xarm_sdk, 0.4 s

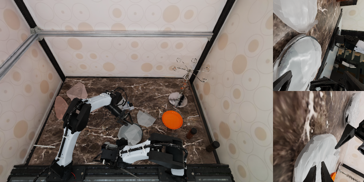R 179 4 42, 78 2 -62, 62 0 78, 7. L 272 -31 76, -52 -71 -49, -30 -38 87, 94. Camera -114 -64 893, 63 -2 -78, 0 -100 2
right.set_servo_cartesian([179.5, 4.5, 42.3, 128.4, -0.8, 91.0])
right.set_gripper_position(61)
left.set_servo_cartesian([272.3, -30.7, 75.5, 119.1, -0.8, -36.6])
left.set_gripper_position(804)

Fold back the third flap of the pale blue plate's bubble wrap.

right.set_servo_cartesian([176.6, 1.8, 36.5, 129.9, -0.2, 91.0])
right.set_gripper_position(63)
left.set_servo_cartesian([267.5, -31.1, 74.5, 118.5, -0.6, -36.8])
left.set_gripper_position(814)
